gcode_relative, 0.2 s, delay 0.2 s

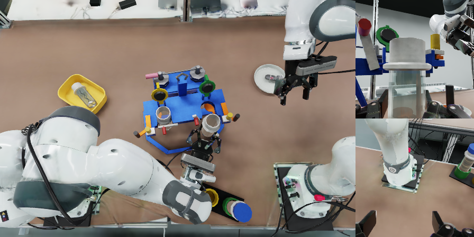R 273 -388 283, -69 -17 -71, -25 97 0, 84. L 205 -83 214, 92 -34 22, -34 -94 0, 53. Camera -14 30 934, 33 2 -94, 0 -100 -2

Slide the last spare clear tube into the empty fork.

T1 G91 G1 X0.0 Y0.0 Z0.0 A0.0 B0.0 C0.0 S84.4
T2 G91 G1 X11.6 Y2.1 Z-0.3 A0.0 B0.0 C0.0 S12.8
